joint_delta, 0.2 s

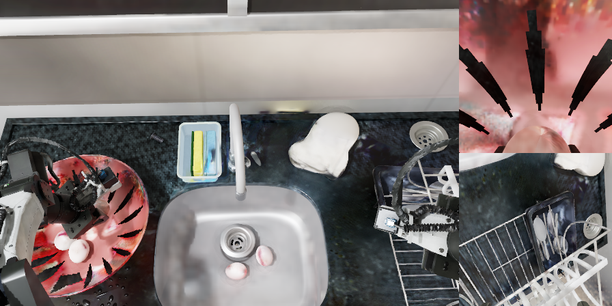R joints -14 77 98 -83 -5 -87, 276 -283 312, 47 -3 -88, 85 -26 46, 56. L joints 20 117 84 -48 26 73, 417 303 59, 30 -36 -89, -81 -58 -4, 40. Camera 77 19 912, 49 0 -87, -2 -100 -1

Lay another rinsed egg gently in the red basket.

R500500500500500500501 L497513484549495479495
